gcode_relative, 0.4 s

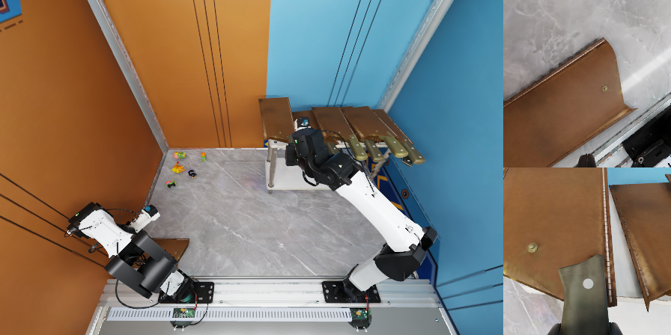R 377 -92 385, 88 9 -46, 10 -100 0, 32. L 140 433 148, 17 -32 -93, -57 -80 17, 0. Camera -136 53 891, 64 1 -77, 0 -100 -1

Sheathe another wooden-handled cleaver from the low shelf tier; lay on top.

T1 G91 G1 X9.1 Y-7.5 Z-25.5 A-1.0 B5.3 C-1.1 S0.0
T2 G91 G1 X-0.8 Y0.3 Z0.1 A0.0 B0.0 C0.3 S0.0
